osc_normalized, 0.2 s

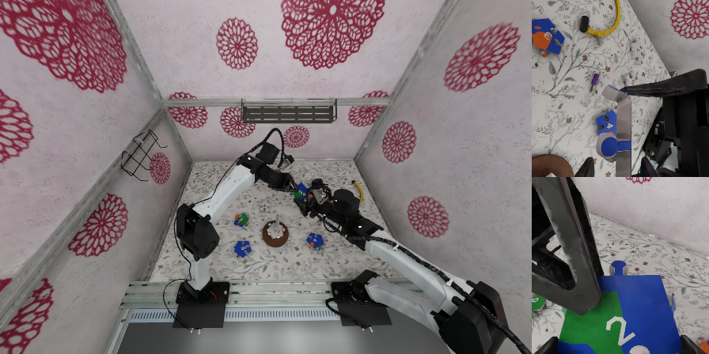R 311 -95 235, 72 61 -33, 64 -77 -3, 80. L 327 -54 259, -3 -78 -62, -57 -50 65, 33. Camera -56 59 799, 64 0 -77, 0 -100 0

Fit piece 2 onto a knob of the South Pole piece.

[0.000, 0.000, 0.000, 0.000, 0.000, 0.000, 0.17, -0.001, -0.002, -0.004, 0.000, 0.000, 0.000, 0.32]
